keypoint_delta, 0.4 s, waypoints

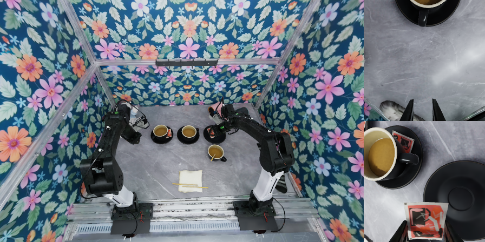R 199 766 538, -42 87 25, 82 25 52, 44. L -251 703 437, 12 98 16, 81 0 -59, 21. Camera 876, 0 77 64, 100 0 0

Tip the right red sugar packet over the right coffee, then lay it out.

R484530557526516443528522412 L500500500504500497496500503
